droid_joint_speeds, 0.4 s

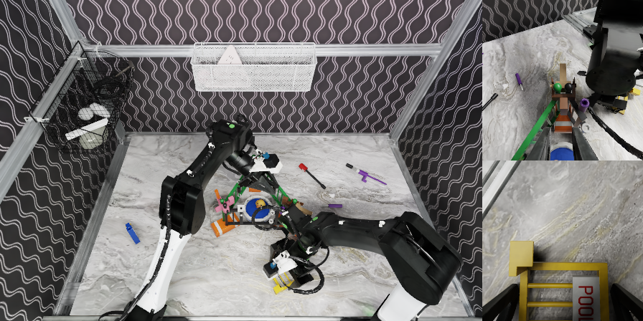R joints 42 98 48 -34 -28 -77, 158 -58 14, -24 40 -88, 86 51 0, 92. L joints -26 143 142 -93 60 96, 352 -32 175, -42 -76 -50, -87 49 -1, 23. Camera -125 56 891, 63 1 -78, 0 -100 -1

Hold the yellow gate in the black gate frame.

[-0.08, -0.10, 0.07, -0.40, -0.03, -0.16, 0.09, 0.00, -0.04, -0.08, 0.05, 0.01, -0.03, 0.53]
